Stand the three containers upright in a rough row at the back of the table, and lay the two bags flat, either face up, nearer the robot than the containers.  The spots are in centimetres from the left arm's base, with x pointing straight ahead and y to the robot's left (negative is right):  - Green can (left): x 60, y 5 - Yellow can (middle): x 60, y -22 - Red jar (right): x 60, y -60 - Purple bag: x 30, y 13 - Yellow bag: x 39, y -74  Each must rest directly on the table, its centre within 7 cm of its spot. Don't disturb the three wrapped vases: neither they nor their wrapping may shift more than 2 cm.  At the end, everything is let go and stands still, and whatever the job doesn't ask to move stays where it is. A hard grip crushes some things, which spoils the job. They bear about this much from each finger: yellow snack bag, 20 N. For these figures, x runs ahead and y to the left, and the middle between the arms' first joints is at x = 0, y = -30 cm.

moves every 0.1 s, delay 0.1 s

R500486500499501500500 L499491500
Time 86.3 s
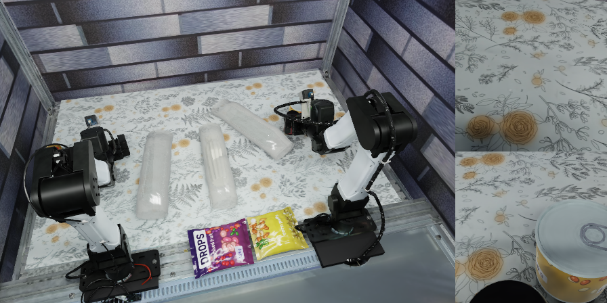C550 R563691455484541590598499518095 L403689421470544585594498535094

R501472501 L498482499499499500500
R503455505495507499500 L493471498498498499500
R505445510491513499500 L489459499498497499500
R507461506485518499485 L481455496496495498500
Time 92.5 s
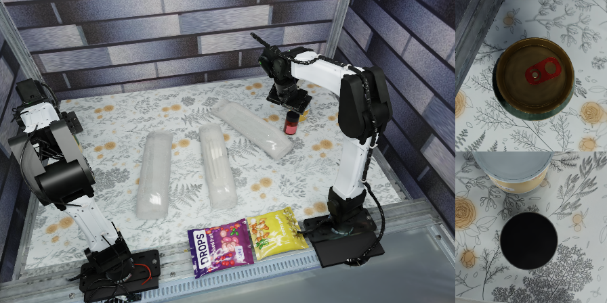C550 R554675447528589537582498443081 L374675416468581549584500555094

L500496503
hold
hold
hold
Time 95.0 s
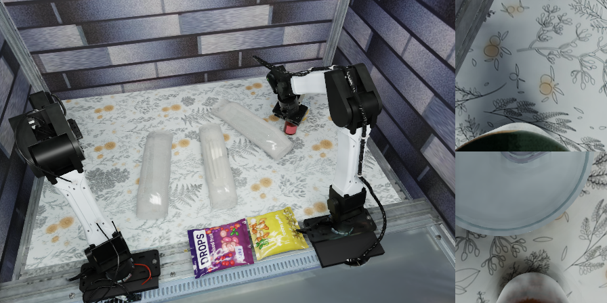C550 R560699457527588538583499444049 L366696430468581550584500554065

R500502499500500500487 L499499500500500500488
R500502499
hold
R500502499
R500502499
R500490499 L500491500
R500477499 L500482500
R500456499 L500468501
R499435500 L499455502
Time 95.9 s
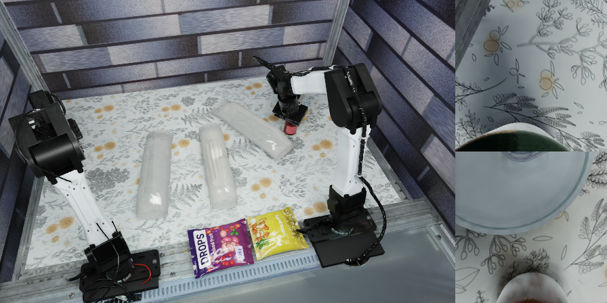C550 R560699456527589537583498444049 L366696429469583547584500554065

R499426505503500501490 L498453504504500502490
R501429503505501501490 L498457503505500503490
R503439498504501500490 L500463501505500503490
R505448495503501499490 L500466500505500503490
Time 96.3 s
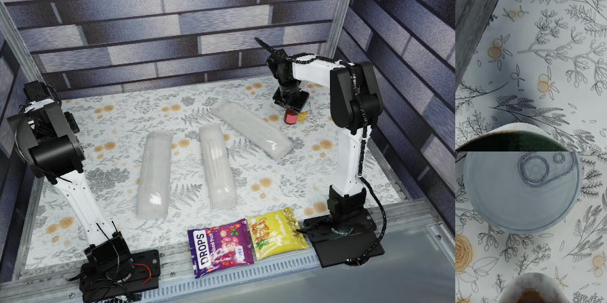C550 R559686458526590535583498444049 L366690430471584546584500554065

R504453496504501500490 L499466502506500503490
R503456498505501500490 L498466504507500504490
R503459499506501500490 L497466505508500505490
R503459500506501501490 L497467505508500505490
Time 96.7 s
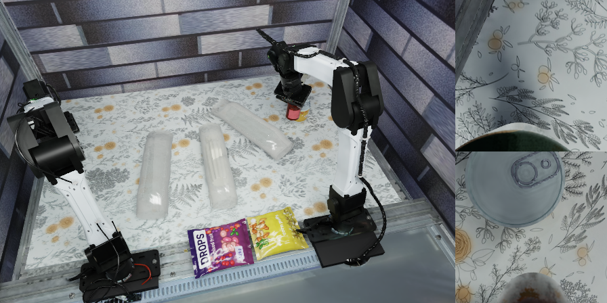C550 R559680457527590533583495444049 L367690429472585544584500554065

R503460501507501501490 L497468505508500505490
R502460502507501501490 L497468505508500505490
R502461502507501501490 L497471505507500504490
R502463502507501501490 L497480505505500503490
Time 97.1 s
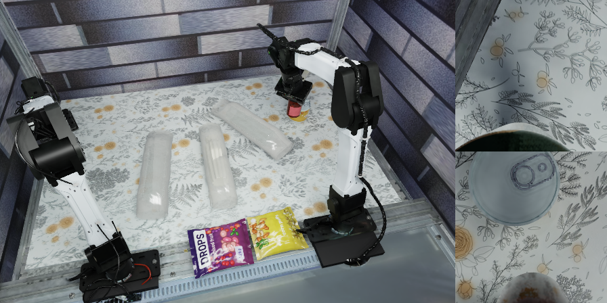C550 R559676457527591532583495444049 L367685429470583546584500554065

R502468501507501501490 L498491504503500502490
R503472500507501501490 L499501502
R502473501507501501490 L500504500
R502473501507501501490 L500504500
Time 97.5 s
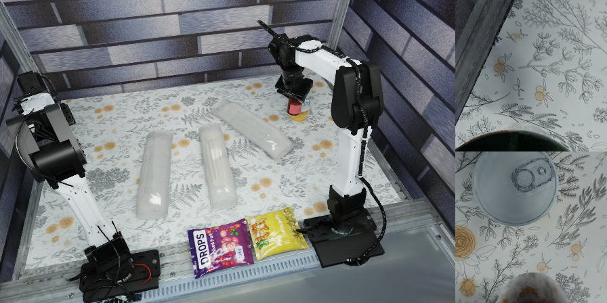C550 R559674457527591532583495444049 L366680430468581550584500554065

R502473501507501501490 L500504500
R502474502507501501490 L500504500
R502478502506501501490 L500505500
R502487502504501500490 L501505499
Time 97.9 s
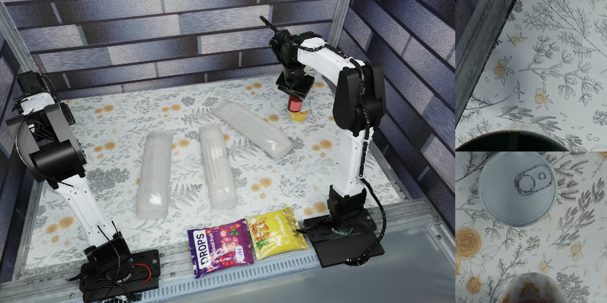C550 R559669457526590536583498444049 L366680430468580550584500554065

R502498501 L501506498
R502503501 L501506498
R501504501 L501504499
R501504501
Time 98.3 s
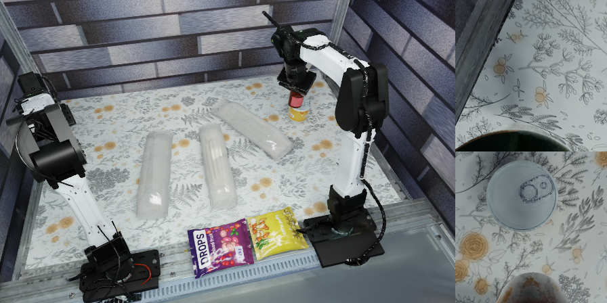C550 R560666457526589538583500444049 L366681430468580550584500554065

R500504501
R500504501
R500504501
R500504500
R500504500
R499504501
R499504500
R500504500
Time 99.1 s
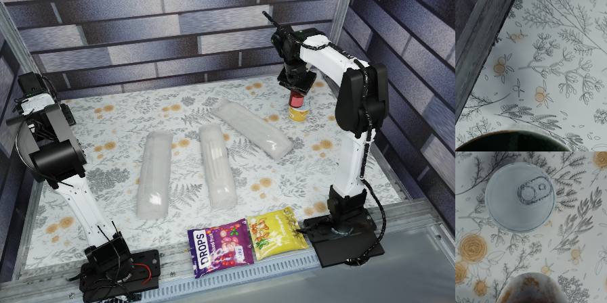C550 R560666457526589538582500443049 L366681430468580550584500554065

R500502500
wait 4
R497497511500494499490 L503499510499502499490
R494493521500489499490 L507497521499504499490
R489489535501483500490 L511494532500506500490
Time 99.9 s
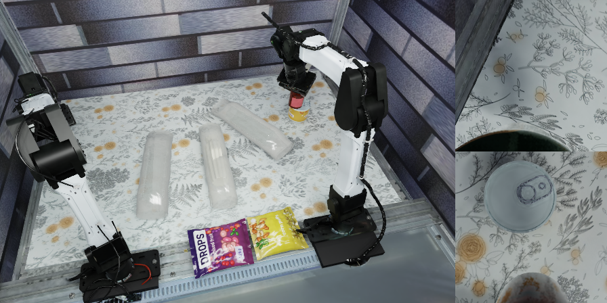C550 R560667458527589538583499445049 L366681431468581550584500554065

R486484543502479501490 L516490539500507500490
R487484537502480502490 L515490532500506500490
R485489537501478502490 L516491532500506500490
R484495537500476501490 L517493532499506499490
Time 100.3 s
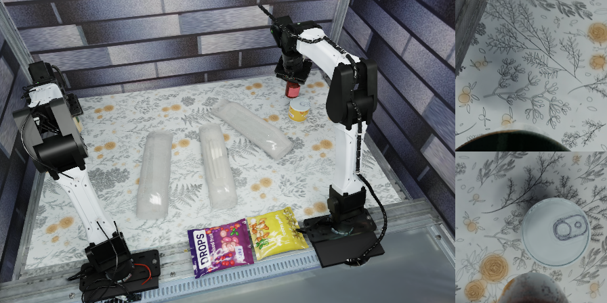C550 R557665470522588542590498457049 L370679442471580553588500547065

R484497534500477502490 L516495529498506499490
R484503534500476502490 L520496532498507499490
R483505536501474502490 L523497532498507499490
R483503534503477503490 L520497527498506499490
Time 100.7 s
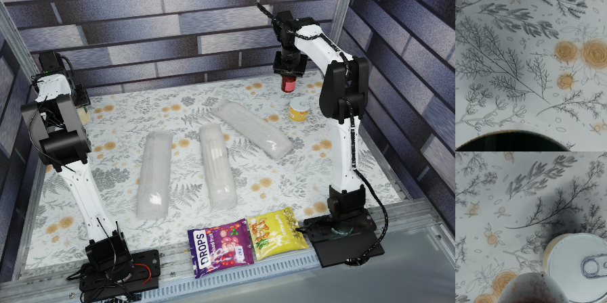C550 R555668480515589543597496475049 L375678453475580555591500542065

R483508536503477503490 L520503526498506500490
R482512536503476504490 L521508524498506500490
R483511536504477504490 L518510523498505500490
R484517534504477504490 L517515520498505500490
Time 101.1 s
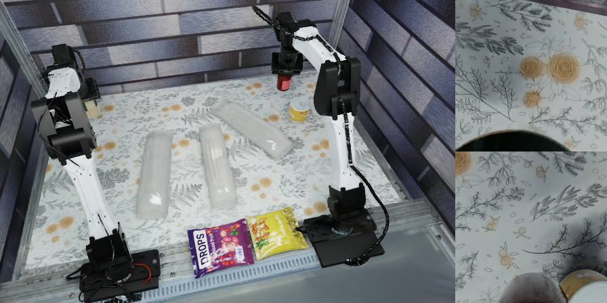C550 R552674490506590544600496493049 L381679462479580556593500536065

R484520532504477504490 L515517518499504500490
R483522534505477505490 L513518516500504500490
R484511528506482505490 L507510514
R486511522506486505490 L505509514502502501490
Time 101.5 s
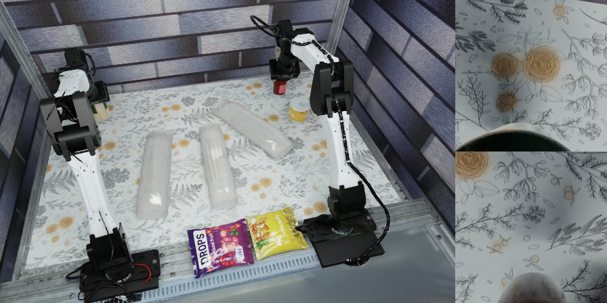C550 R551686497499591542599497510049 L386686466482582554595500532065

R487508518505488505490 L504507513503502501490
R488510517505490505490 L504508513503502501490
R490517514503491504490 L505510512503502501490
R491517511502492504490 L505511510
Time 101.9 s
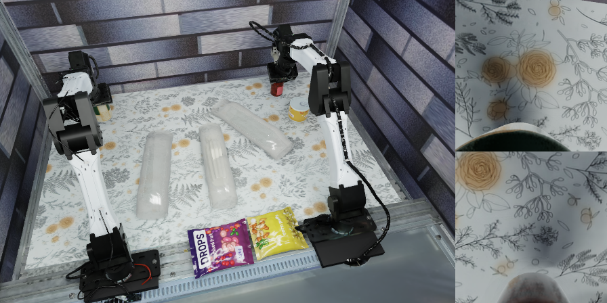C550 R549691501494590544598497518049 L386689468482582555595500531065

R491514508502493504490 L505512507
R492509507502494504490 L504514504
R492507506503495504490 L504515503
R492506506503496504490 L503514502
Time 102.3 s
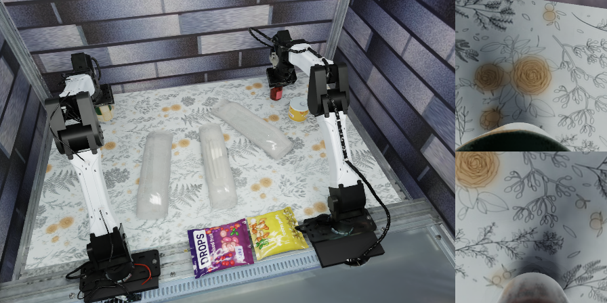C550 R549696502494590543598497520049 L387691470482581556595500530065

R493507505502496504490 L503513503
R492504506502496504490 L503513503
R492503507503496505490 L503512503
R493503506502496504490 L503510502
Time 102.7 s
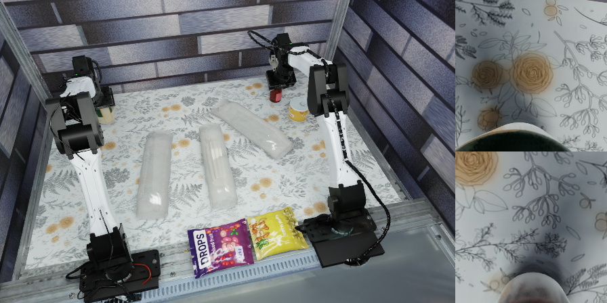C550 R549699502494590543598497521049 L387693470482581556595500530065

R493502505502496504490 L504508502
R493501503501496504490 L503507502
R493501503501496504490 L503506502
R493501503501496504490 L504507502
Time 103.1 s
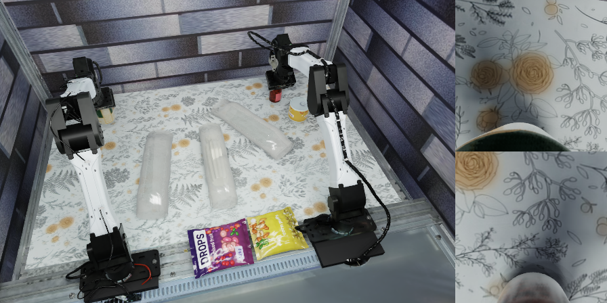C550 R549699503494590544598497521049 L387694470482581556595500530065

R493501503501496504490 L504507501
R494501503501497503490 L503505500
R496501502500497502490 L501502500
R497501501
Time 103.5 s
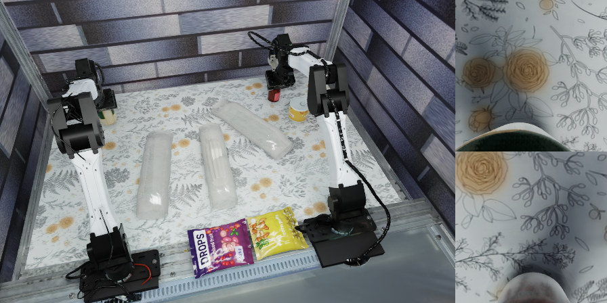C550 R548699503490589545597499523049 L388696470483581556596500530065

R499501500
hold
hold
hold
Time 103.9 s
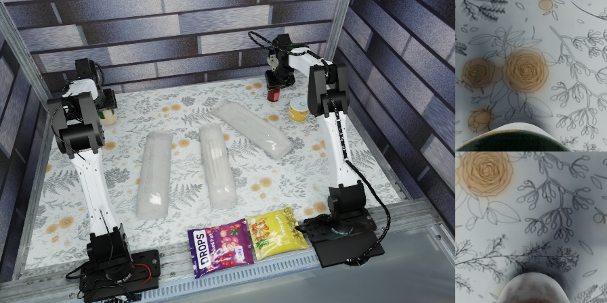C550 R547699504489589545597500525049 L388696471483581556596500530065

hold
hold
R500500498
R500500498
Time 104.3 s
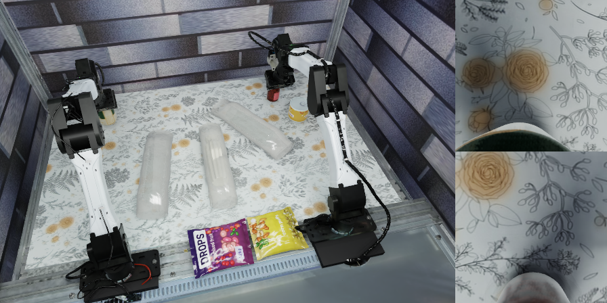C550 R547699504489589545597500525049 L388696471483581556596500530065

R500500498499501500522 L499499500500500500523
R501500498500501500522 L499499500500500500523
R500500498500501500517 L500500500499500500517
L502503496
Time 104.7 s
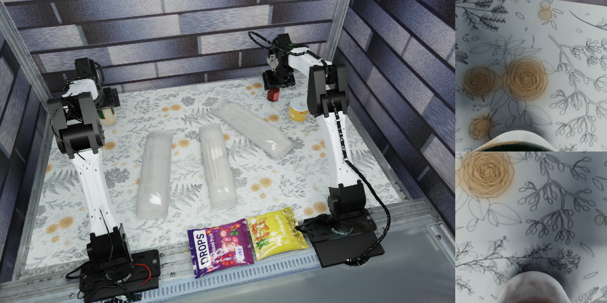C550 R547699504489589545597500525069 L388695472482579558596500530086

L502505495497500499500
L502508493496500499500
L502508493496500499500
R500497501 L502508494496500499500
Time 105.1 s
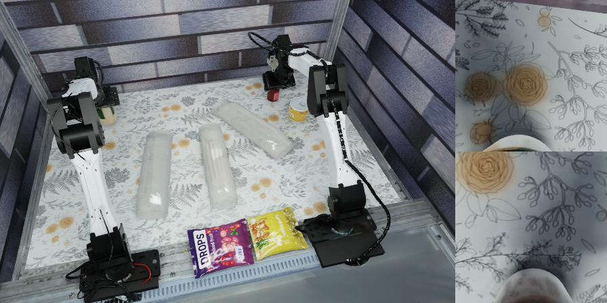C550 R547700503489589544597500525069 L388694472482579559596500530087

R501481498 L503493489
R502467494 L504478485
R504446486 L508455478
R505425480 L511432473
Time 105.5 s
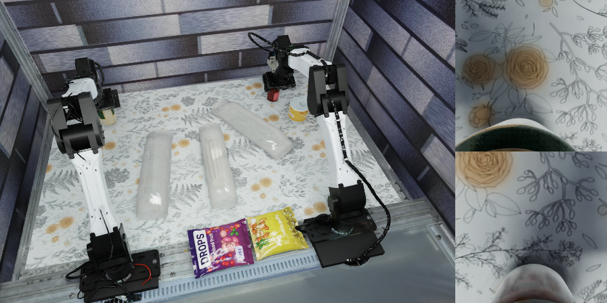C550 R548700502489590542597500524069 L389695469483582554596500530087

R504432484503500501500 L509437479503501501500
R508441481506501502500 L518449481503503502500
R514458473507501502500 L528467483500505502500
R519468466507502502500 L537477481498506502500
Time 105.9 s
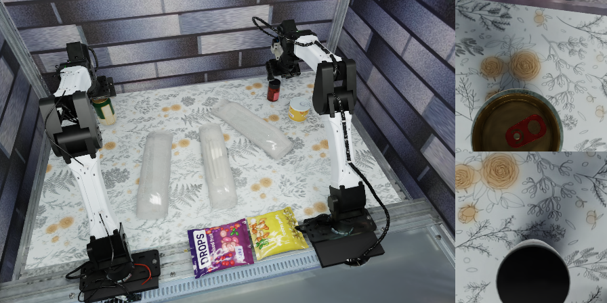C550 R549683497489589545597500524069 L391677464483580557596500529087

R515470481509502502500 L532481485498505503500
R516473487514503503525 L532482485500506504463
R517482484517503503525 L533483485501506505463
R522491473517503503514 L538487483500508506479
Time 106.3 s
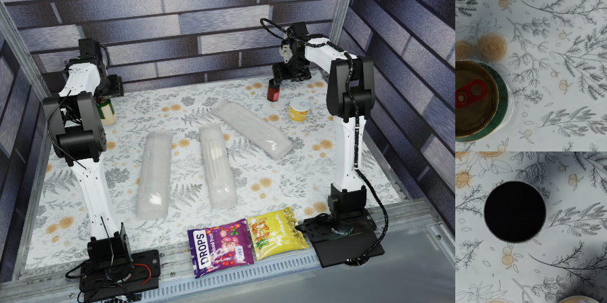C550 R555680486489587548598500522087 L402674460486582556597502523061

R517484486517503503500 L532485490502507505500
R515479492520503503500 L532484490502507505500
R514480491522503503500 L532486487502507506500
R518489479521503503500 L537487484502508507500
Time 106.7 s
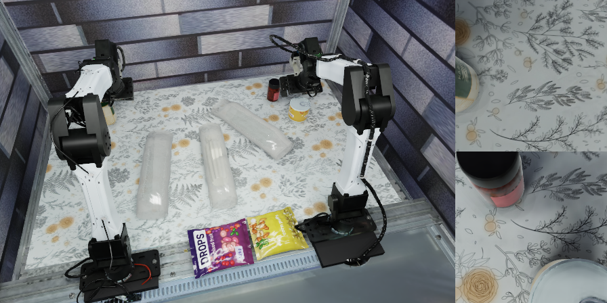C550 R561682475489582557598500518093 L414673456488583555599505514050

R515486487518503503500 L531486487503507506500
R513486491519503503500 L531485487504508505500
R511489491520502502500 L529485486504507506500
R514498480519503502500 L533487482504508506500
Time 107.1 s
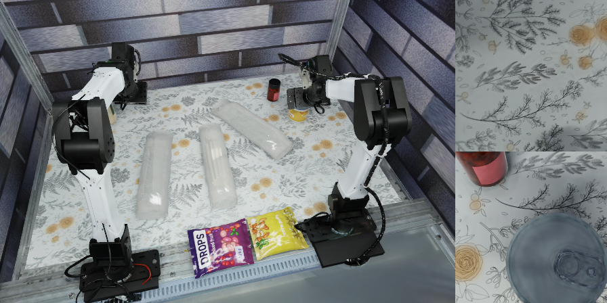C550 R567685465490574566599500515093 L426673452490583555600508505050

R511494488516502502500 L528486487504507506500
R507491499515502502500 L529486485504508505500
R504492507514501501500 L528487483504508506500
R503499504512501501500 L532489477503509506500
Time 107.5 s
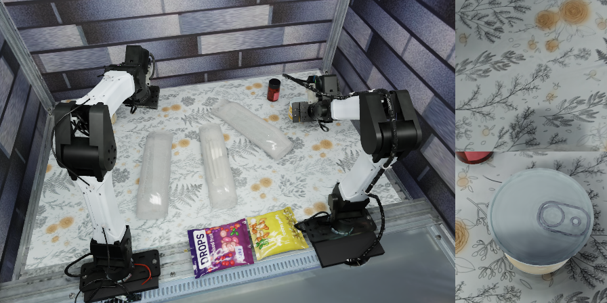C550 R570689458491568573599500513093 L437672446492583555599512496050

R503499503509501501500 L527488483504508505500
R502492507509500501500 L526488482504508505500
R501487510508500501500 L525490479504508506500
R501488508506500500500 L529491474503509507500
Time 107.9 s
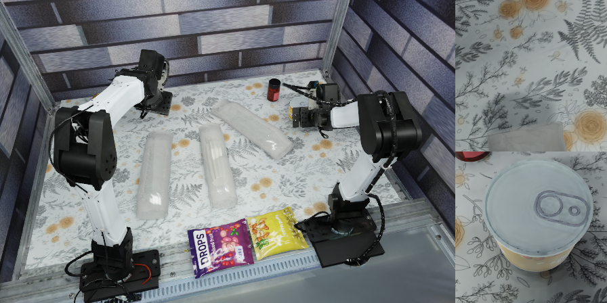C550 R571692457491564576599500512093 L447671440494583556598516487050

R500491506504500500500 L525490479504508505500
R501493505503500500500 L523490478504508505500
R500493504503500500500 L521493474503508506500
R500493504503500500500 L525493470503510507500
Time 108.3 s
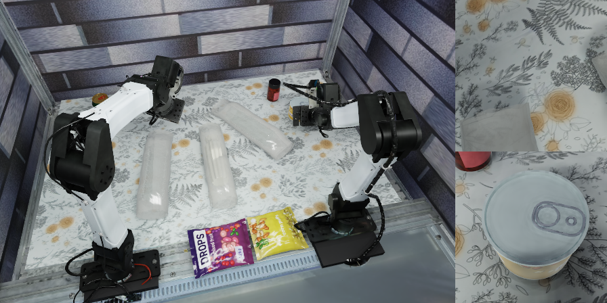C550 R571691458491563577599500512093 L457670433496582557595520477050

R500494503 L522492475503509505500
R500495503 L519493473502509506500
R500496502 L517496470502508507500
R500497501 L520498464501510508500
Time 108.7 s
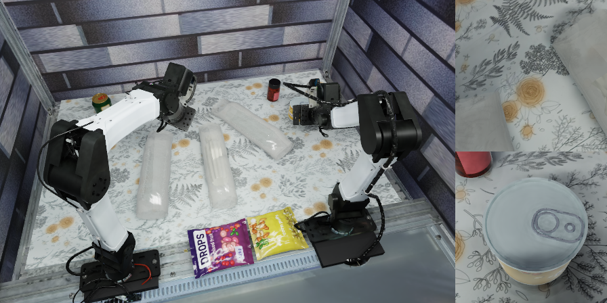C550 R571690458491562578599500512093 L466669425499581559591525467050

R500497501 L516498470501509506500
R500497501 L513497470502509506500
R500498501 L512498468502509507500
R500498501 L515498461502511508500
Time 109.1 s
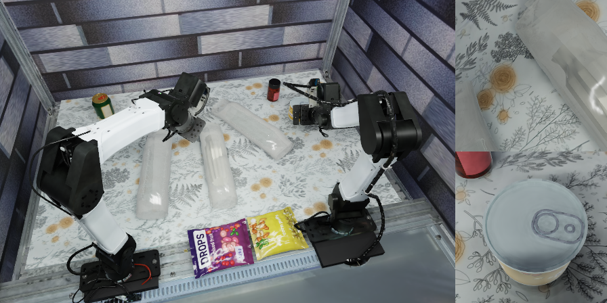C550 R571690458491561578599500512093 L474669415502581558585529457050

R500498501 L513497469502509507500
L509499469502509507500
L507500466502510508500
L510502459502513509500
